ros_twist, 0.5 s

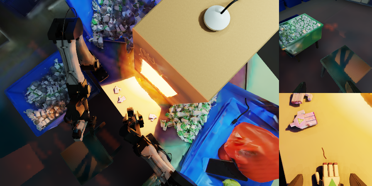R 11 -58 23, 28 65 -71, 92 -39 1, 64. L -218 -4 173, -51 -74 -44, -82 57 -1, 54. Camera 79 -42 974, 4 6 -100, 80 -60 0

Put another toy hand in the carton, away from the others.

right_twist: {linear: {x: 0.002, y: 0.007, z: -0.013}, angular: {x: 0.02, y: 0.00, z: 0.00}}
right_gripper: {position: 0.065}
left_twist: {linear: {x: 0.000, y: 0.000, z: 0.000}, angular: {x: 0.00, y: 0.00, z: 0.00}}
left_gripper: {position: 0.055}
